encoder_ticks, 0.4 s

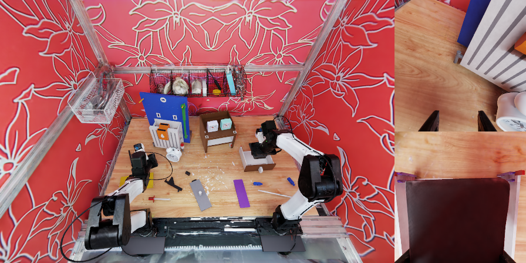R joints 4 94 67 -46 0 -1, 351 -286 98, 28 1 -96, 6 -100 1, 74. L joints 5 69 18 19 0 -17, 334 332 100, 86 7 -51, 23 -94 26, 39. Camera -153 63 862, 66 0 -75, -1 -100 -1
2090,3112,2805,1523,2043,2038,74,2104,2831,2258,2265,2052,1850,39

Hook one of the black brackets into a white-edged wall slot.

2091,3116,2800,1516,2045,2040,67,2226,2880,2248,2279,2075,1981,40
